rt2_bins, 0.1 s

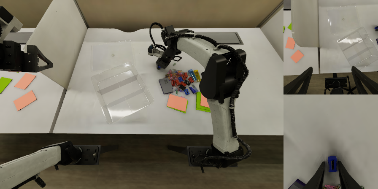R 500 -102 14, 16 24 -96, 85 -53 1, 32. L 275 348 296, 46 -2 -89, -3 -100 1, 94. Camera 57 5 554, 41 1 -91, 1 -100 -1

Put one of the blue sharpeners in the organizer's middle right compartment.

0 128 128 128 128 128 128 231 128 128 128 128 128 128 0
